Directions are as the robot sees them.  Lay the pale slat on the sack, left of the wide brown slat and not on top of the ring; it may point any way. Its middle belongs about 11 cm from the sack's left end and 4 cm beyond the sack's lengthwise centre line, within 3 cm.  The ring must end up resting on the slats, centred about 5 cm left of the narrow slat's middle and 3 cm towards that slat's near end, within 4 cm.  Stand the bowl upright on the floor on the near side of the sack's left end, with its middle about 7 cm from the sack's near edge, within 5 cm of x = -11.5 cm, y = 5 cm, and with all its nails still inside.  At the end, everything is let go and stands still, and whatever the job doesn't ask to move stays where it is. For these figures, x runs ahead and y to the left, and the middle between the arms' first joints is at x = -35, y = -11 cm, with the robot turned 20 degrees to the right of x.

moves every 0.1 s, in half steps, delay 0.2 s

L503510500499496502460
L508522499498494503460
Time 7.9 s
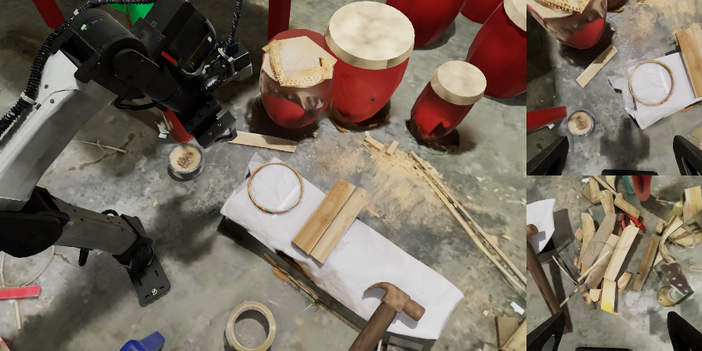C563 R572623191541587527555500416094 L478624342539589525556499417094

L517544498495486506460
L525558497494480508477
L531570499493474510486
L534576505493468510500
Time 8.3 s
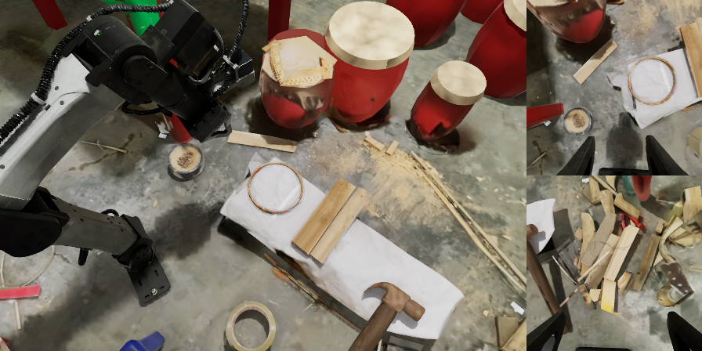C563 R572623191541587527555500416094 L479629341535591523558499418040

L531568509495468506500
L531570509495466506500
L531568506496466505500
L529562505496470505500
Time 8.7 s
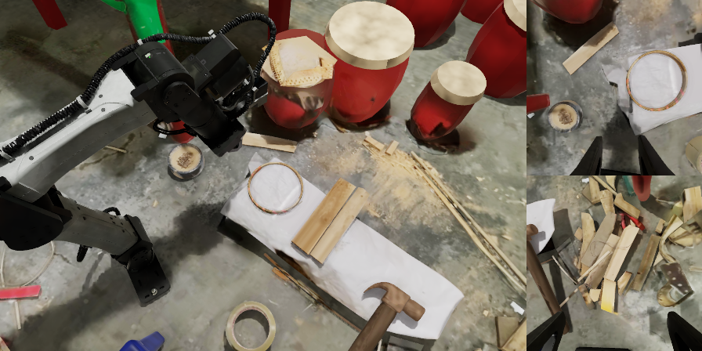C563 R572623191541587527555500416094 L483643340524595522568499427032

L526556505496472505500
L524546505498476503500
L520540503499478502500
L514534501499482502500
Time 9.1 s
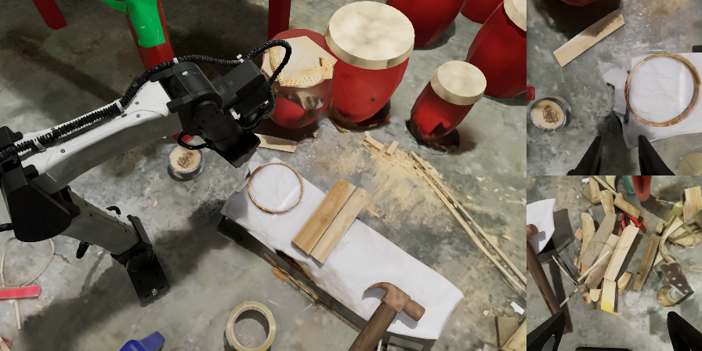C563 R572623191541587527555500416094 L487653340518596521577500436032

L512528501499484502500
L509524502500488503500
L508524499500490503500
L507524498499492504500
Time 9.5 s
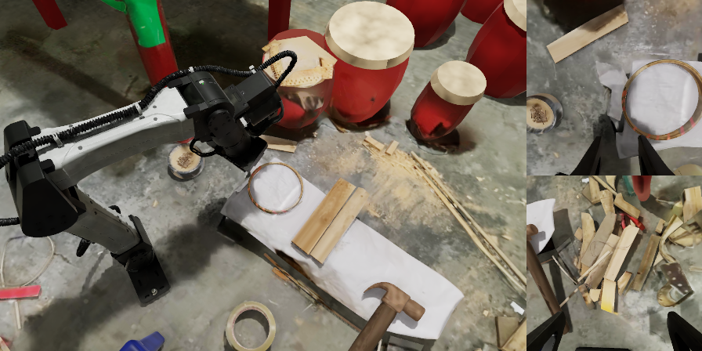C563 R572623191541587527555500416094 L489658340516596521581499442032

L506522499499492504500
L504520498499492504500
L502518497499492504500
L501514498500494503500
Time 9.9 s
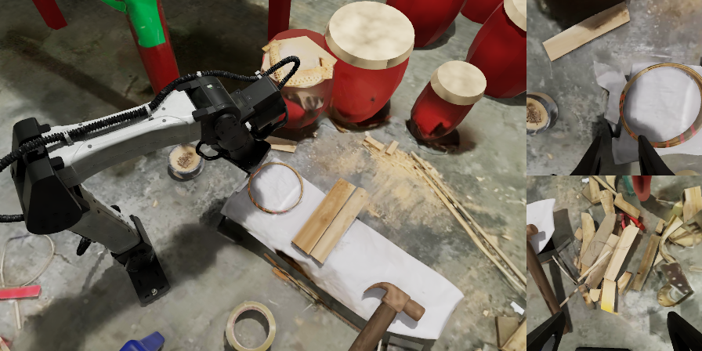C563 R572623191541587527555500416094 L490660340515597520583499444032

L501510498
L498508499
L498508499
L497508498
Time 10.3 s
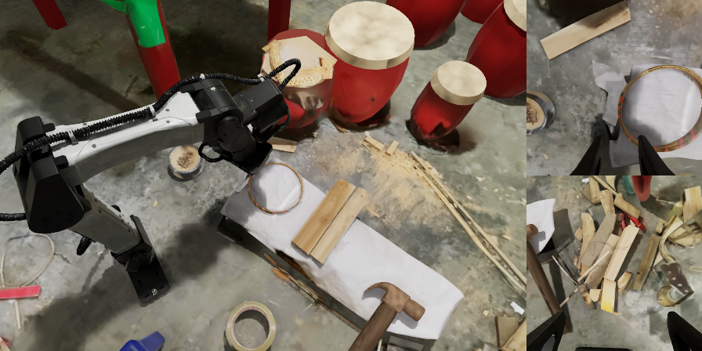C563 R572623191541587527555500416094 L490661340515597521584498446032

L497508498
L497508498
L497506498
L497506498
L497506498
L497506498
L497504498
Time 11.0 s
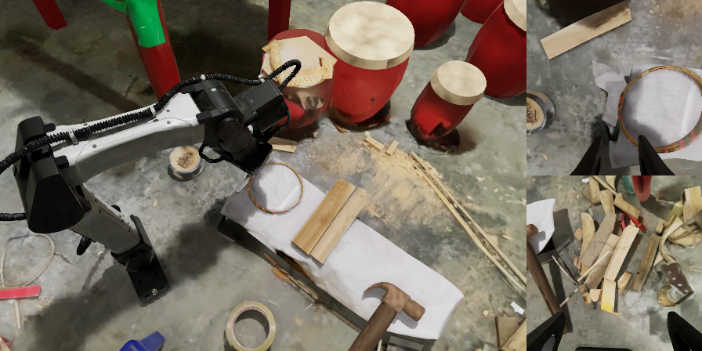C563 R572623191541587527555500416094 L490661340514597521584499446032

L498504499
L498504499
L498504499
L498504499
L498504499
L498504499
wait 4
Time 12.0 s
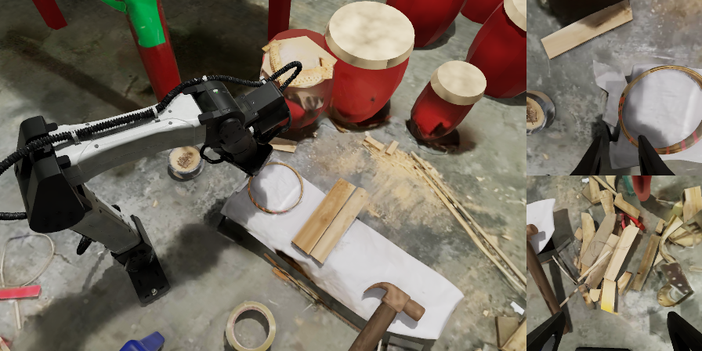C563 R572623191541587527555500416094 L490662340514597521584500446032

L500512497
L501524496
L502540497
L504542501
L509538504
L512530507
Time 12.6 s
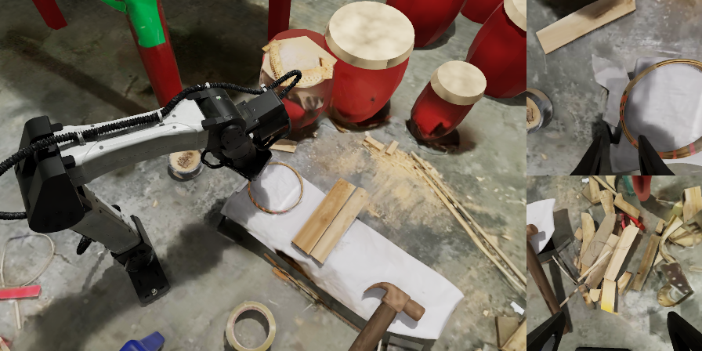C563 R572623191541587527555500416094 L489668338511597520584501446032

L514516508502500494500
L512512507502500494500
L511512506
L508516503
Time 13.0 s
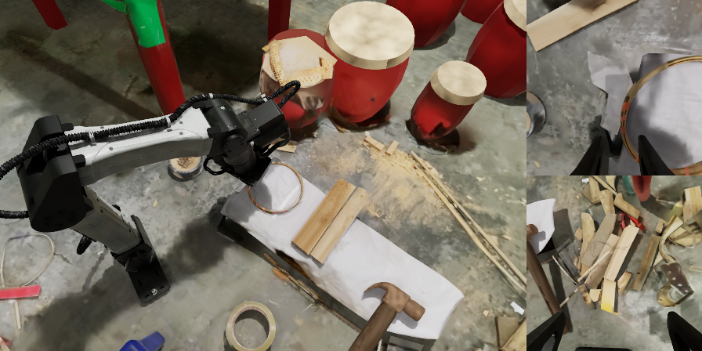C563 R572623191541587527555500416094 L489672338512597520584501446032

L505516504
L508514503
L508510503
L508508503
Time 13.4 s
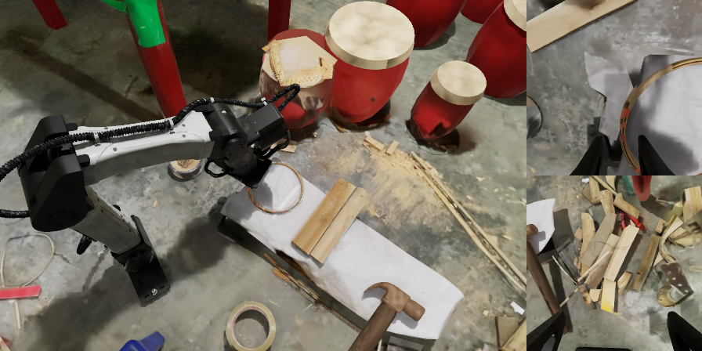C563 R572623191541587527555500416094 L489675338512597520584501446032

L506504505
L505502504
L505500504
L503500502
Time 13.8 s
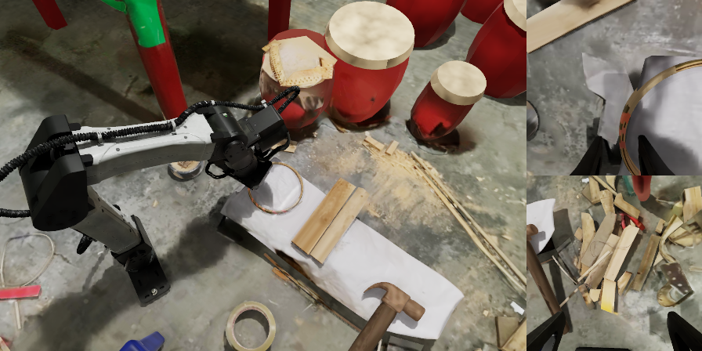C563 R572623191541587527555500416094 L490676339512597521584501446032

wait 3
L502500501501500498494
L502500501501500498494
L502500501500500500488
L502498501500500500488
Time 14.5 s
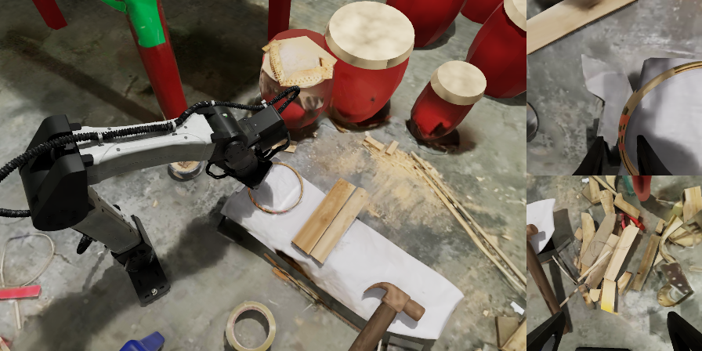C563 R572623191541587527555500416094 L490676339513597521584500446027

L502498501501500498488
L502498501501500498491
L502498501501500498492
L502498501500500500495
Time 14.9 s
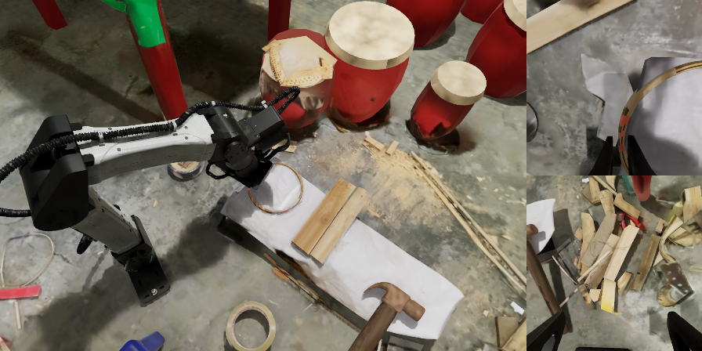C563 R572623191541587527555500416094 L490676339513597521584500446009

L500498500500500500495
L500498500500500500495
hold
L500496500500500500504
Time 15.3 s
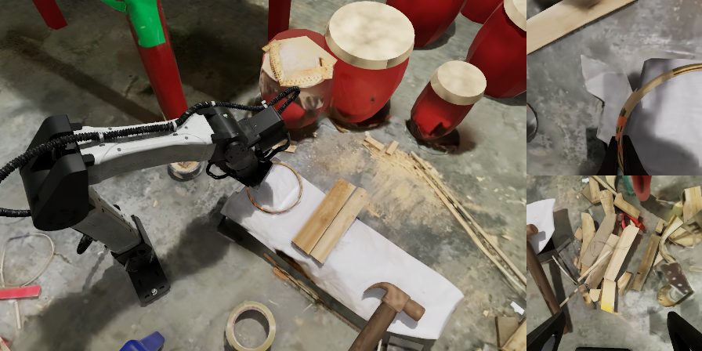C563 R572623191541587527555500416094 L490676339513597521584500446005

L500498500
L500484500
L502470501
L503442500
L506414499
L523412480502500497500
L533424457504500498500
L539440442506500499500
L542466439
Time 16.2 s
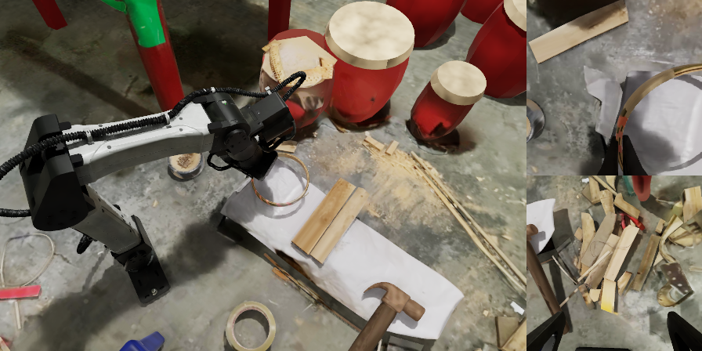C563 R572623191541587527555500416094 L495665337517596523584499445005

L544488446503494502500
L543502450502492501500
L543502457502492501500
L541496466502492497500
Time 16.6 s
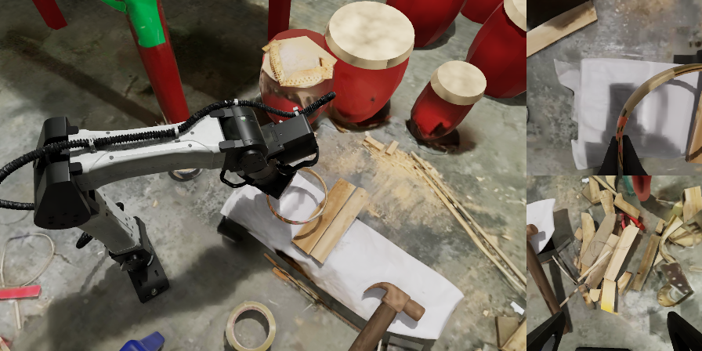C563 R572623191541587527555500416094 L504664326516596523582500443005

L538490473504492495500
L527490481502492497500
L524488485502494497500
L521488489502494497500
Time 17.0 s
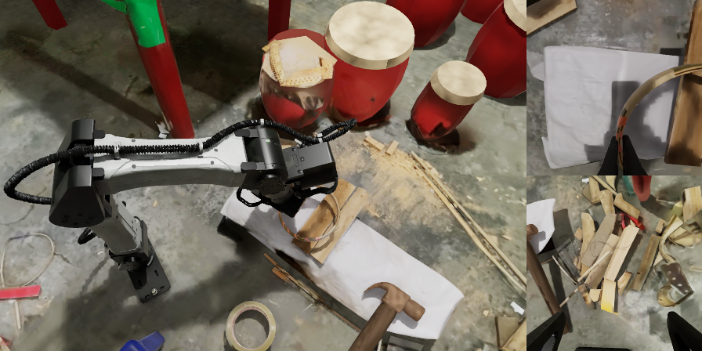C563 R572623191541587527555500416094 L509666320515596524583501444005

L520488490504496498500
L519488492
L517486491
L512486497
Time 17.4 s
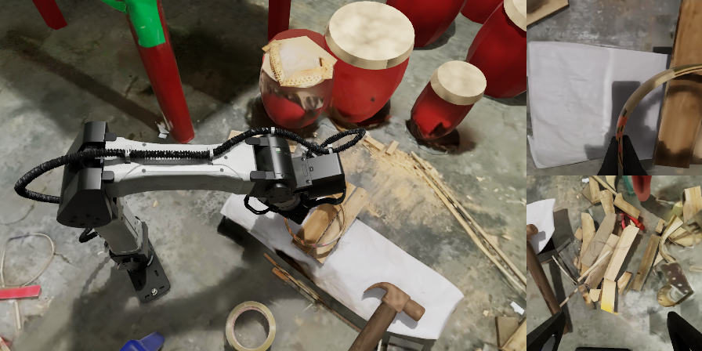C563 R572623191541587527555500416094 L512667318515596524584501445005

L512484497
L512486497
L512486497
L508486499
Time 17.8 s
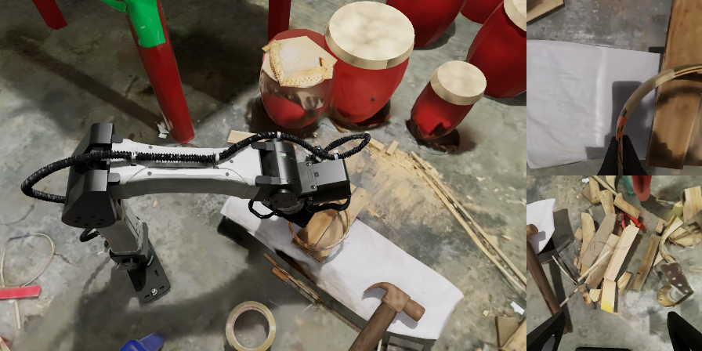C563 R572623191541587527555500416094 L513667316515596525584501446005

L506484502
L506482502
L506482502
L508482503
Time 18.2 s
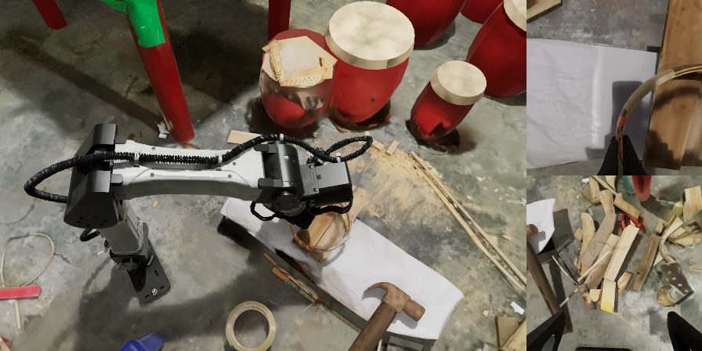C563 R572623191541587527555500416094 L514667316515596525584501446005

L508482503
L506484502
L505484504
L505484504
L505484504
L505484504
L505484504
L503488502
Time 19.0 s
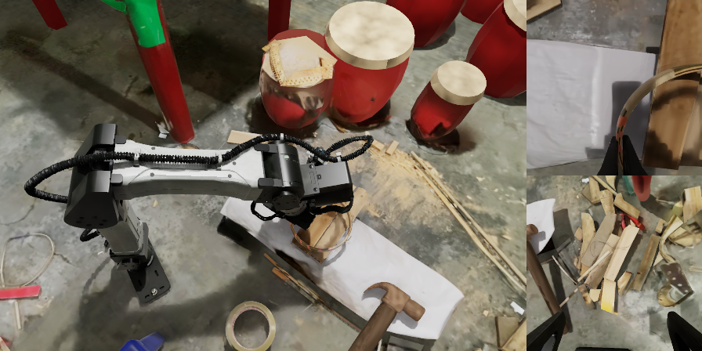C563 R572623191541587527555500416094 L514667316516596525584500446005

L497494500
L496500499
L496500499
L496500499
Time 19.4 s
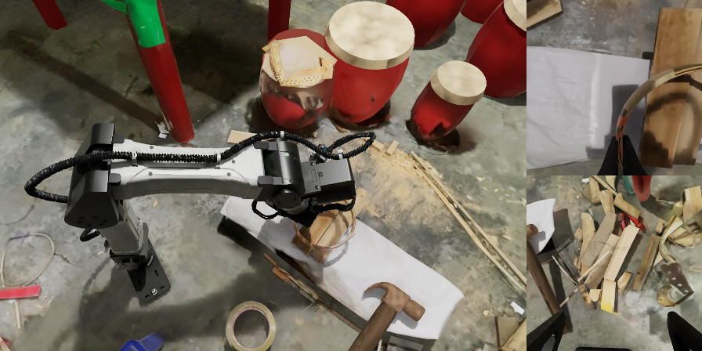C563 R572623191541587527555500416094 L515665316517595526584500446005

L496500499
hold
hold
hold
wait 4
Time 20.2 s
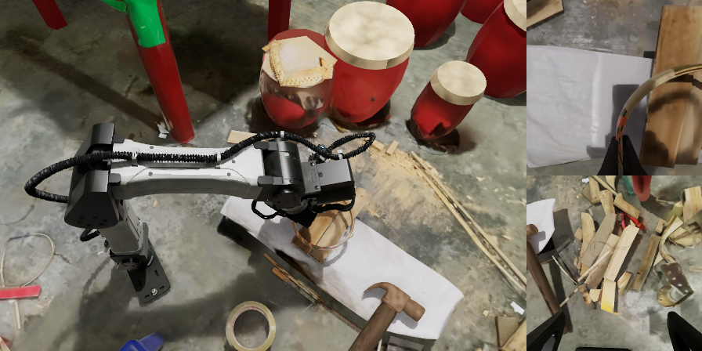C563 R572623191541587527555500416094 L514665316516595526584500446005

hold
L502510501
L502520504
L502522504
L499530504
L502534504
L502536504
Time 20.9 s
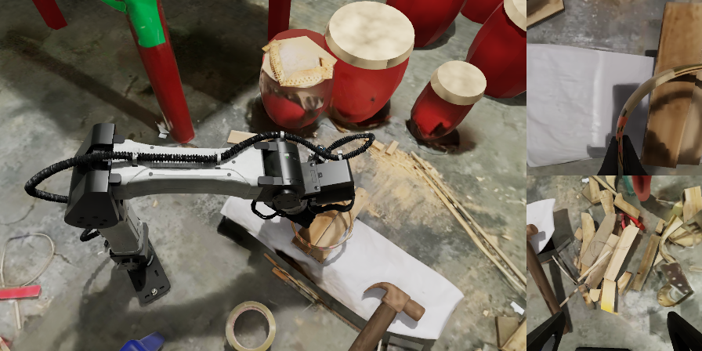C563 R572623191541587527555500416094 L514666316515595526584501446005

L505534504
L505532504
L505528504
L505526504
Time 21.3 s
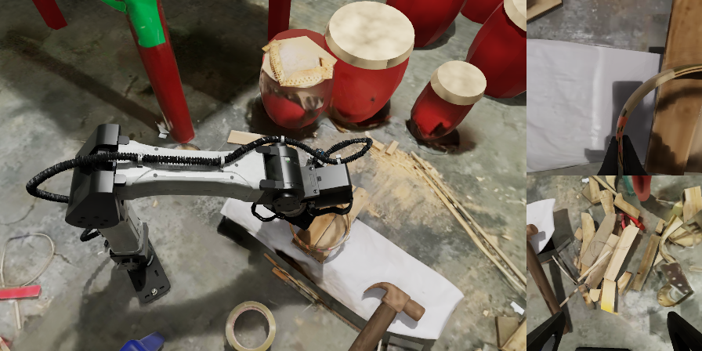C563 R572623191541587527555500416094 L514669316514596526584502446005

L504522505
L504518505
L502518504
L500516503
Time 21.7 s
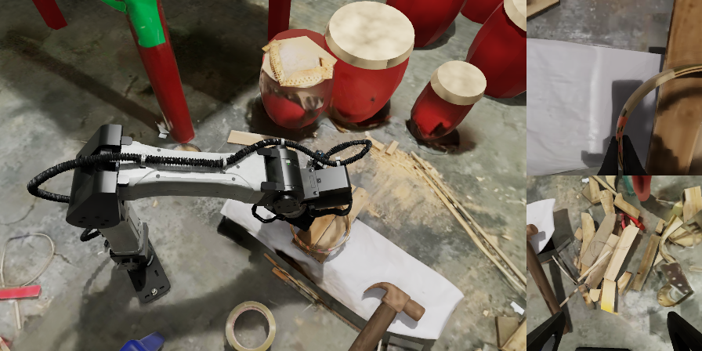C563 R572623191541587527555500416094 L514670316515596526584501446005

L500516503
L500516503
L500516503
L500516503
L500516503
L500514503
L502508504
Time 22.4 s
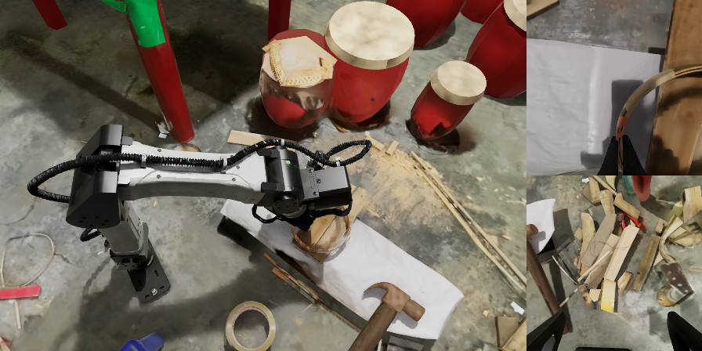C563 R572623191541587527555500416094 L514671316515596526584501446005

L502504504
hold
hold
hold
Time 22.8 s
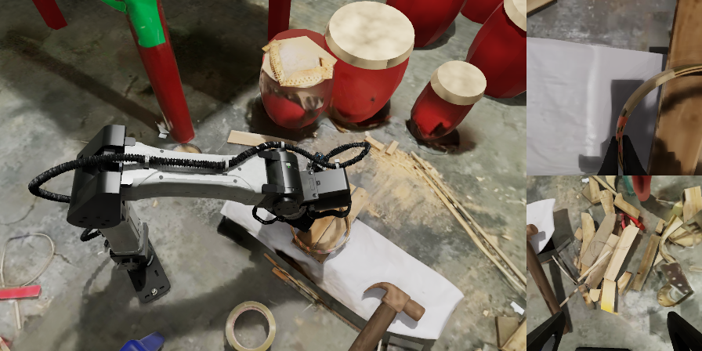C563 R572623191541587527555500416094 L514672316516595526584501446005

hold
L499500502500500500532
L498500499500500500532
L498500499500500500519
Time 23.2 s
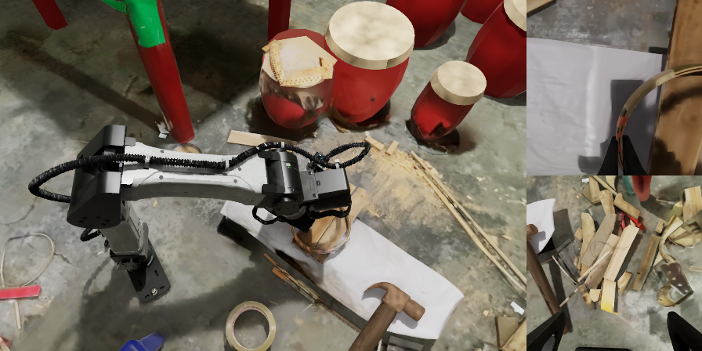C563 R572623191541587527555500416094 L514672316516595526584501446016

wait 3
L499486502
L500472500
L500444500
L502414501
L491418521498516499500
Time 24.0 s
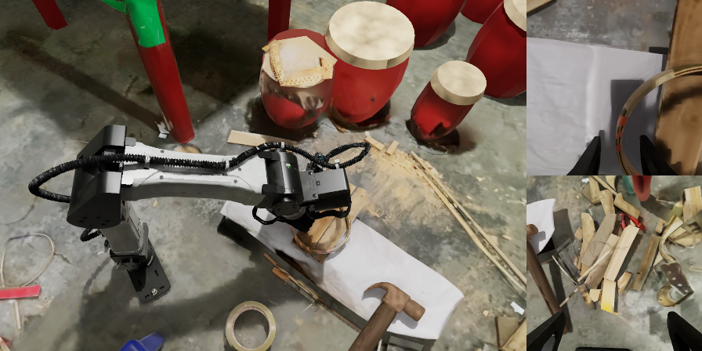C563 R572623191541587527555500416094 L515671316516595526584501446035

L475440539496532505500
L457466553496544509500
L457466553494552505500
L459466544493558500500
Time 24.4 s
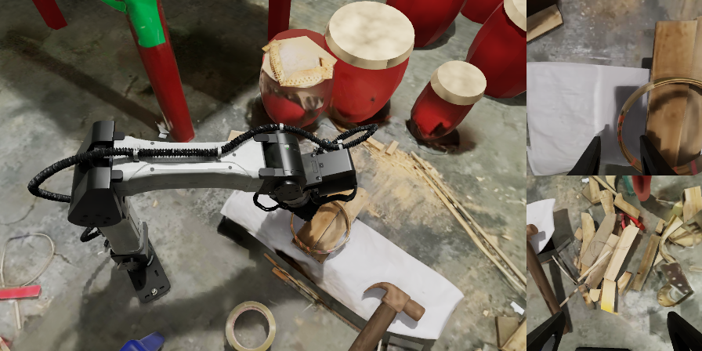C563 R572623191541587527555500416094 L514664323517595525580502439035

L458474538493562500500
L456480542492564501500
L457482543493566500500
L453484545492566497500
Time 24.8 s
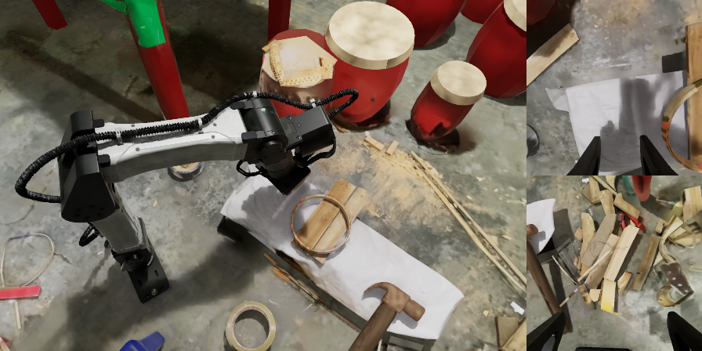C563 R572623191541587527555500416094 L507663334518596520564504423035

L449484544492566497500
L465480523492554494500
L464486521493550492500
L463492522493552492500
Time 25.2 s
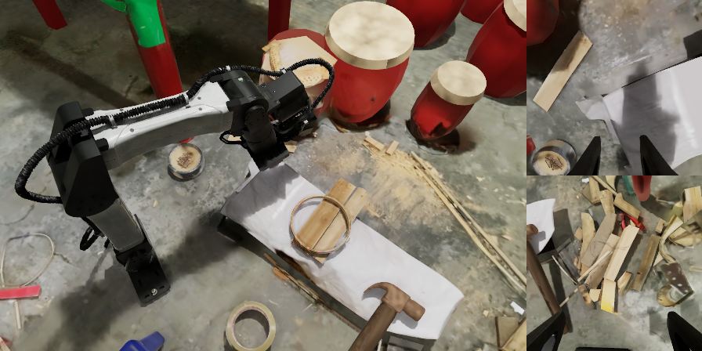C563 R572623191541587527555500416094 L499664346519597513544504410035

L463494522492546494500
L457502533494544495500
L460514533492546494500
L465524533492546494500
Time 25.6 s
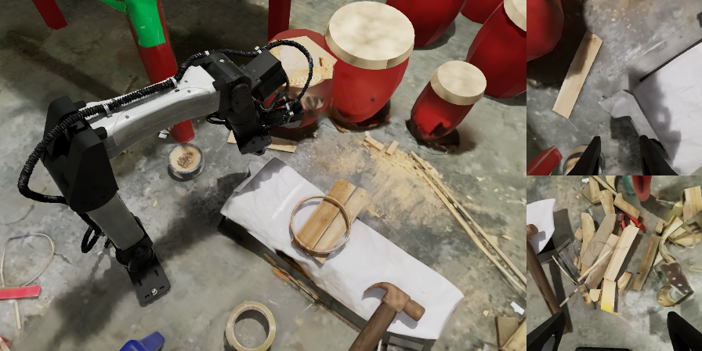C563 R572623191541587527555500416094 L493664354521597510527504404035

L467540537490546497500
L474548538488548496500
L481546538490546493500
L491538538493542490500
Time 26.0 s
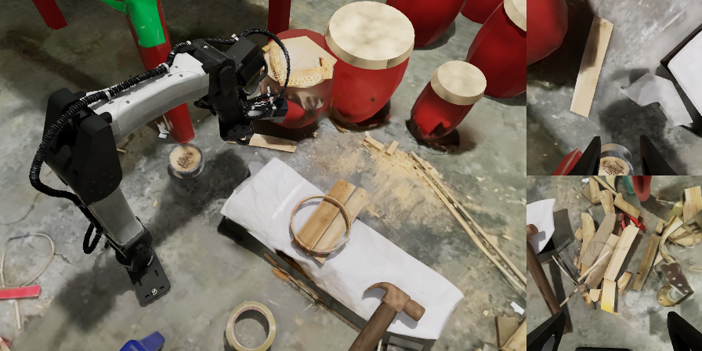C563 R572623191541587527555500416094 L484670362518598504510502401035

L501524536497538488500
L510516530498532486500
L514506528499526484500
L516500525499520484500
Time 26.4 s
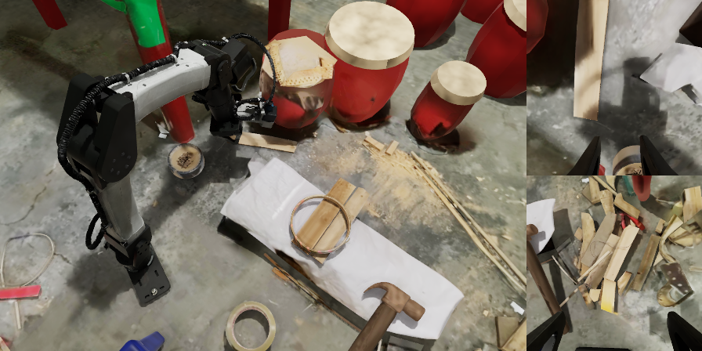C563 R572623191541587527555500416094 L480679368516599497494498400035

L516496522499518484500
L517496518498514486500
L515496517498512486500
L515496517495512486500
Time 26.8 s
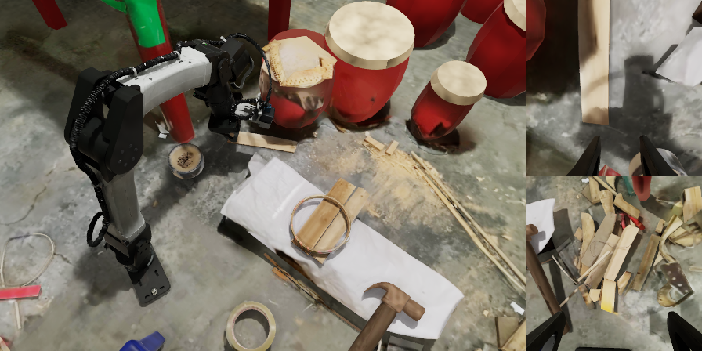C563 R572623191541587527555500416094 L479681371517598497486500401035

L516492512495508486500
L517492511495508486500
L515492507495508486500
L518490506495506486500
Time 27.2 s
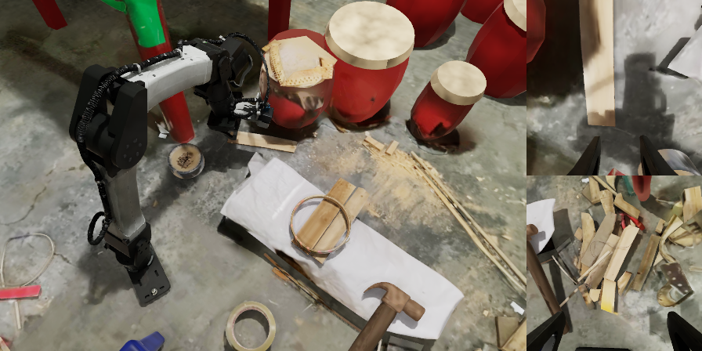C563 R572623191541587527555500416094 L479683373517598496482500402035

L516488505497504488500
L518486503497502488500
L518486503497502488500
L518486503497502488500
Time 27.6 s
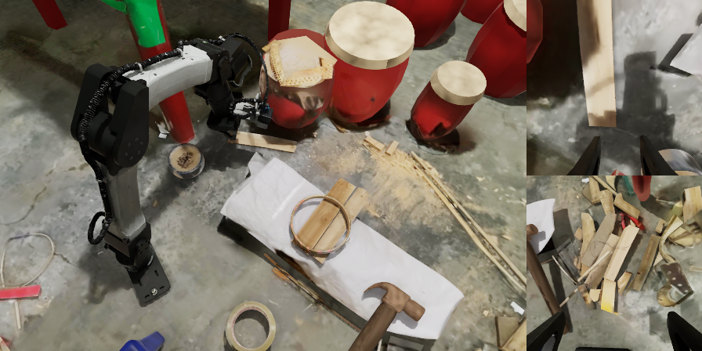C563 R572623191541587527555500416094 L479684374517598496480500402035

L519486502495502486500
L517486501495502486500
L517486501495502486500
L517486501495502486500
L516486502496500489500
L517486501496500489500
L516486502494500488500
L516486502496500489500
L520494507496500489526
L520504513494500488526
L525526524494498488514
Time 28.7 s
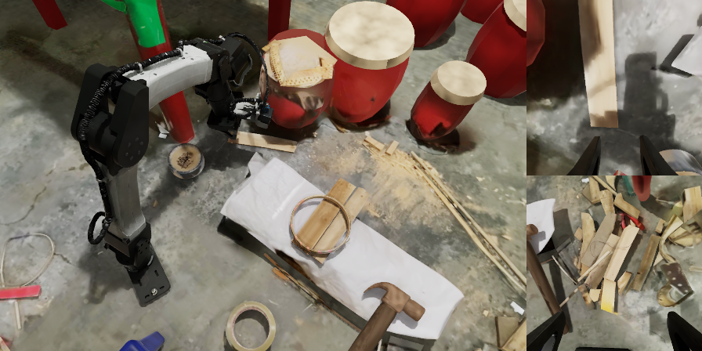C563 R572623191541587527555500416094 L479683374518598496480500402041

L527538531497498488500
L525528527497498488500
L523524523498498486500
L521520519498498486500
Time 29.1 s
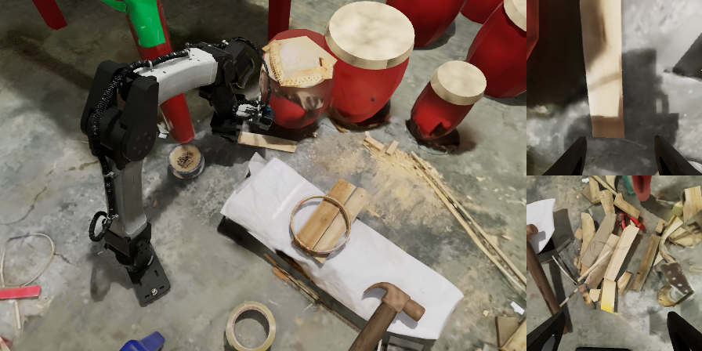C563 R572623191541587527555500416094 L480691377517598495480498402061

L519522515498498486500
L518524509496500489500
L514518501494500488500
L512516494493500490500
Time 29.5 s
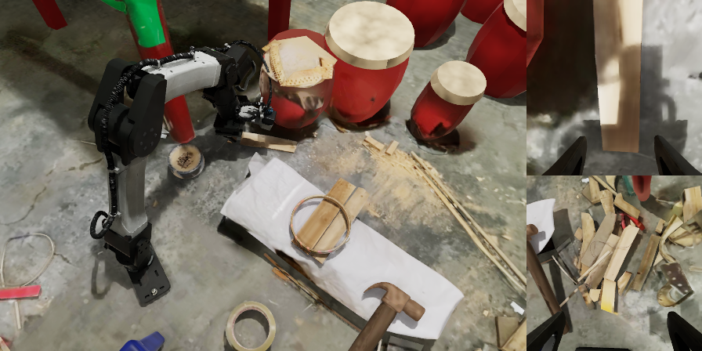C563 R572623191541587527555500416094 L481694380518598498481501402061

L512516491493500490500
L510518490492500491500
L510522490490500490500
L510520490490500490500
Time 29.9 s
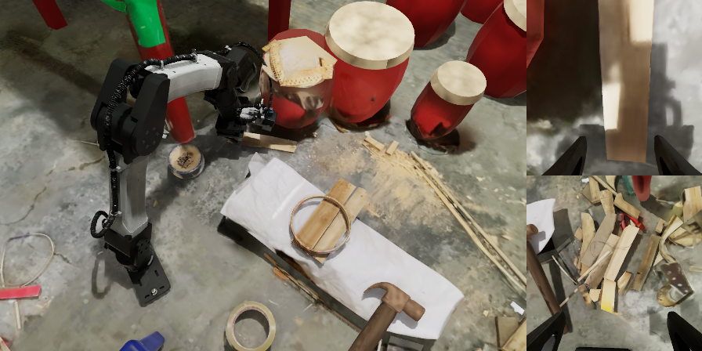C563 R572623191541587527555500416094 L482696381519598499481502402061

L508518489490500490500
L510512490492500491500
L510508490492500491500
L508506489490500490500
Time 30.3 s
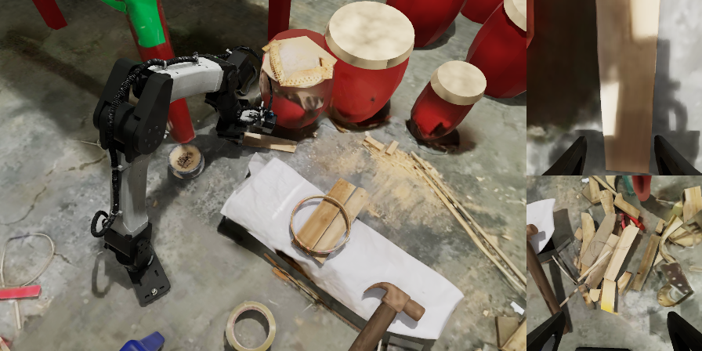C563 R572623191541587527555500416094 L482699381519598499481502402061

L508506489490500490500
L508506489489500492500
L510506487489500492500
L508506489490500490500
L508506489490500490500
L508506489490500490500
L508506489490500490500
L510506487489500492500
L508506486489500492500
L508506489489500492500
L508506489490500490500
L508506489490500490500
L508506489490500490500
L508506489489500492500
L510506487489500492500
L508506489490500493500
L508506489492500494500
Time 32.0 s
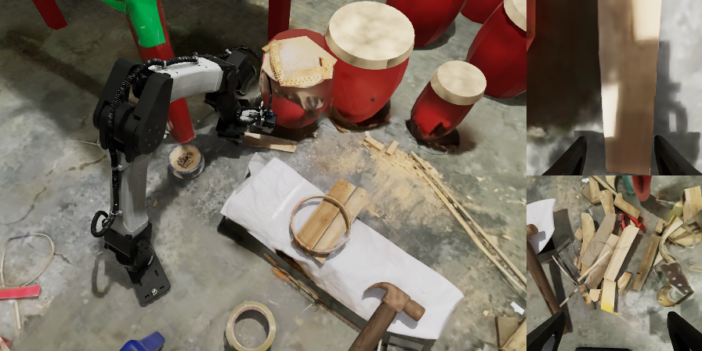C563 R572623191541587527555500416094 L482699381520598498481502402061

L508506489492500494500
L508506489492500494500
L508506489492500494500
L508506489492500494500
L506506489494500495500
L504506491495500496500
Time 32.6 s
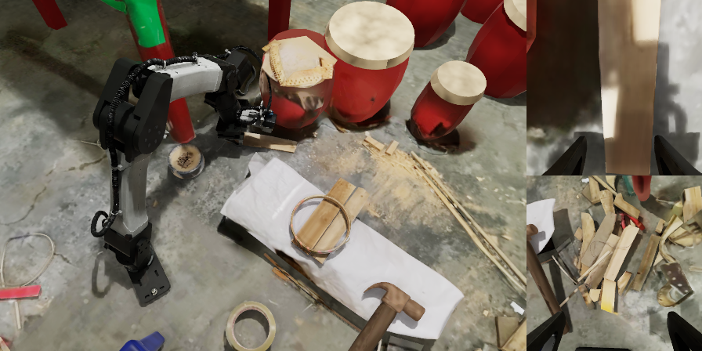C563 R572623191541587527555500416094 L482699381521598497481501402061

L500506493
L499506494
L499506494
L499506494
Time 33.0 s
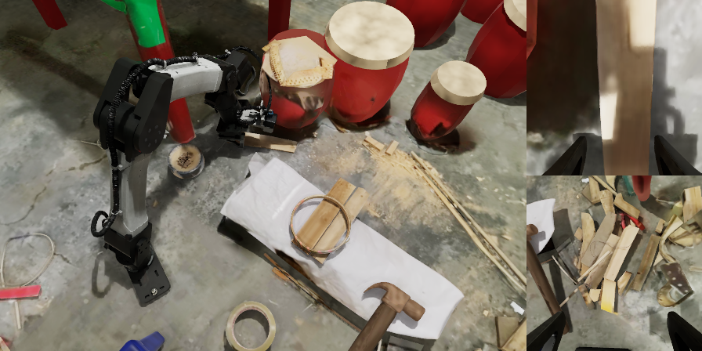C563 R572623191541587527555500416094 L483699380523597496481501402061

L499506494
L499506494497500500460
L499506494497500500460
L497506498499500502460
L497504498499500502465
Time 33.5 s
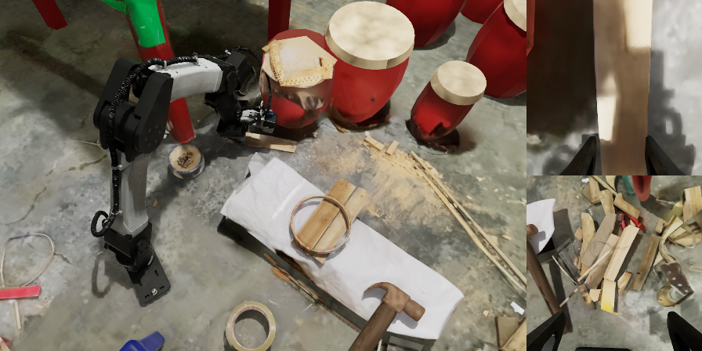C563 R572623191541587527555500416094 L483699380524597495481500402036

L497504498499500502465
L497506498498500503465
L497492498
L497478498
L492452491499498502490
L485424486499494502490
L473390469499484502490
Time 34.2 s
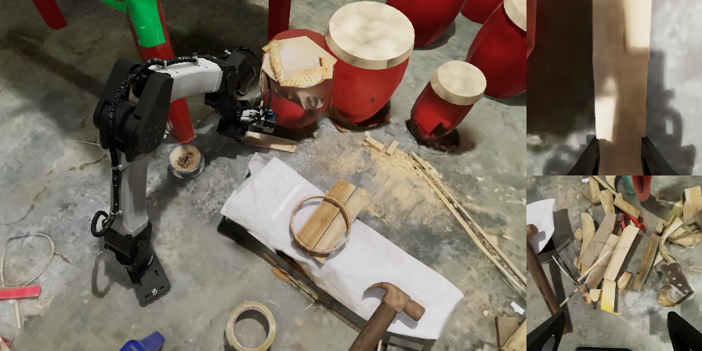C563 R572623191541587527555500416094 L483699379523597495481499402036

L461354455503474500490
L469366469507476498490
L462370451506472499490
L457386434500466503490
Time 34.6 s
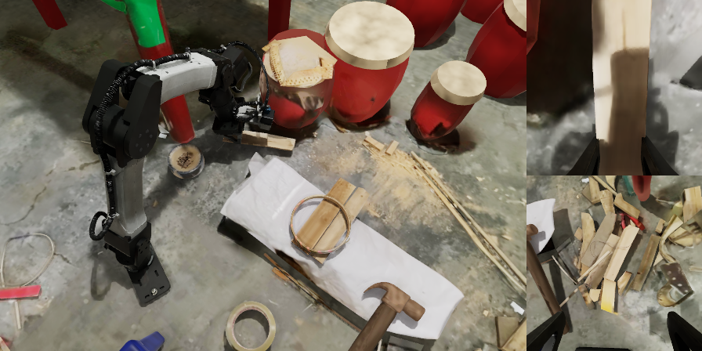C563 R572623191541587527555500416094 L480686375524597496488499401036

L455384410496458505490
L458370403499454504490
L474376392502448504490
L488394378501446506490
